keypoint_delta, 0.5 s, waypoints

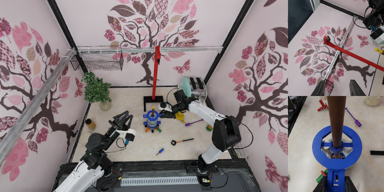R 119 721 431, -78 62 -4, -5 1 100, 24. L -86 526 314, 62 -26 74, 42 91 -3, 35. Camera 894, -1 76 65, 100 1 0

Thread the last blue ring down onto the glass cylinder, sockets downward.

R499515502499499521501499474 L500500500502504500498496500
